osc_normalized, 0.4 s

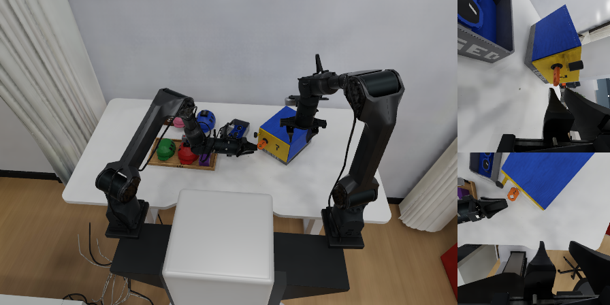R 280 -208 222, 4 1 -100, 1 -100 -1, 50. L 360 -62 75, 26 -90 -35, -26 -41 87, 22. Camera -478 -11 983, 67 3 -74, 5 -100 0

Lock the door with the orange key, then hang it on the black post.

[0.000, 0.000, 0.000, 0.000, 0.000, 0.000, -0.01, 0.056, -0.042, 0.002, -0.021, -0.043, -0.003, 0.57]
